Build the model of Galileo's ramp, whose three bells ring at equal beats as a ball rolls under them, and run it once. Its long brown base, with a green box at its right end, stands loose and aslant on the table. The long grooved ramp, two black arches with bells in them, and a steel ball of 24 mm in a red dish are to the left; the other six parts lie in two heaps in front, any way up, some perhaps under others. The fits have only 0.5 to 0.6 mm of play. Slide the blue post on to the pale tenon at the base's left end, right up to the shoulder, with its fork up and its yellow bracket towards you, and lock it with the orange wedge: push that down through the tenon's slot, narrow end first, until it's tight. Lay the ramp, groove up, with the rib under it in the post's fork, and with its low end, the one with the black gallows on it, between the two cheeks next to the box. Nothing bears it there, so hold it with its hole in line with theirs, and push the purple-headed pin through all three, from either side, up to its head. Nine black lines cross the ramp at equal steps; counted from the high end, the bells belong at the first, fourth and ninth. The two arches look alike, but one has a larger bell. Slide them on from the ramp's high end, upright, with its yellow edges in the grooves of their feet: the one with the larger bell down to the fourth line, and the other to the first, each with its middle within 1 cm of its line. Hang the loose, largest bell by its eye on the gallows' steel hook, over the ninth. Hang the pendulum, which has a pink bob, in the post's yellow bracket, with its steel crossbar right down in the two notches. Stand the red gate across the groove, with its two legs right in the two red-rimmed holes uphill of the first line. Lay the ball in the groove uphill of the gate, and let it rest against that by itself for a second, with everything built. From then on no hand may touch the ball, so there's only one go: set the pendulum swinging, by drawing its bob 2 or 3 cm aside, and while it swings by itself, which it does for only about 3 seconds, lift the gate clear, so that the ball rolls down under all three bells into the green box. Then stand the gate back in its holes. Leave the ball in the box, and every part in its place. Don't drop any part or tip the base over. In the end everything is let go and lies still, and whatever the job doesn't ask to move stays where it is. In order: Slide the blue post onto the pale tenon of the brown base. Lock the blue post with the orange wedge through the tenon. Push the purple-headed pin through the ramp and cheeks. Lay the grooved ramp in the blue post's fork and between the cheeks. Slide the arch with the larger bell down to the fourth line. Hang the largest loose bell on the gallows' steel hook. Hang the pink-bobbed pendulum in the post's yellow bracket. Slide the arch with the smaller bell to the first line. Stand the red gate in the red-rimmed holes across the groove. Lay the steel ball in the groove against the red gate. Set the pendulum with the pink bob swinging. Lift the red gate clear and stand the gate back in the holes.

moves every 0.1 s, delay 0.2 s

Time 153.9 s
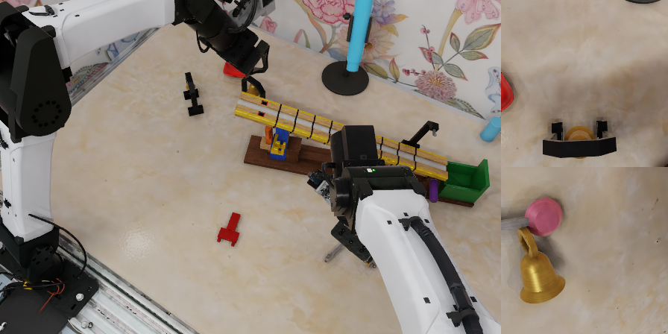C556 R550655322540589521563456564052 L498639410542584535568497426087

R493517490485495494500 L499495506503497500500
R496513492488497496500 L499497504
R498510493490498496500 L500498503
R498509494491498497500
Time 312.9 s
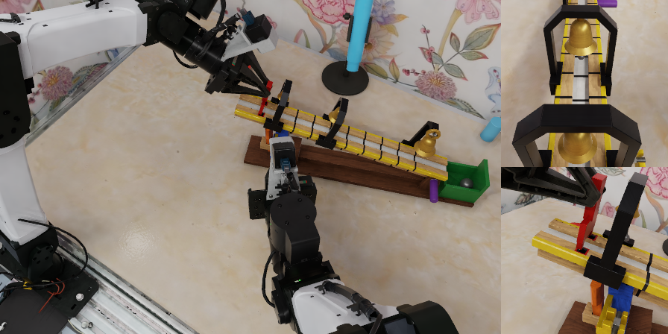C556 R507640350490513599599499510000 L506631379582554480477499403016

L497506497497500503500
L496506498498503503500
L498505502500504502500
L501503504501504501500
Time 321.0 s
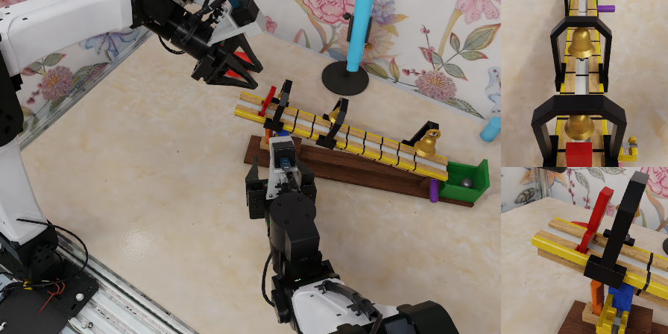C556 R507640350490514599599499510059 L502623380581554480476500403039

hold
hold
hold
hold
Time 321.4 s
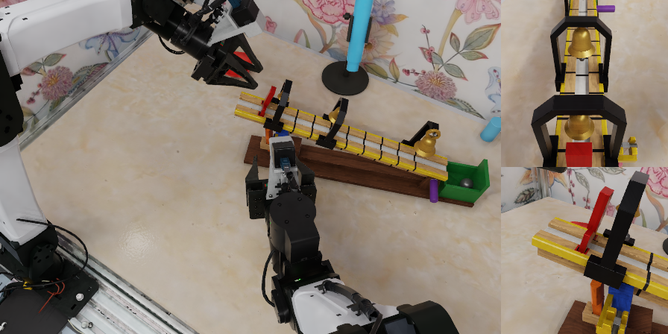C556 R507640350490514599599499510059 L502623380581554480476500403039

done
